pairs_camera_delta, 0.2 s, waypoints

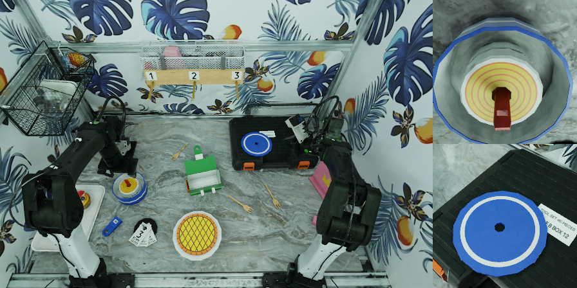R 258 -8 918, -57 -14 81, 75 -49 44, 0. L -344 113 899, 1 62 78, 100 3 -3, 81. Camera 898, 0 -63 -78

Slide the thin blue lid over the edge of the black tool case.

R: position x=-3 y=-23 z=+31 rotation rx=+3.0 ry=-6.2 rz=-4.3 grip=+1 | L: position x=+0 y=+0 z=+0 rotation rx=-0.1 ry=-0.1 rz=-0.2 grip=+1
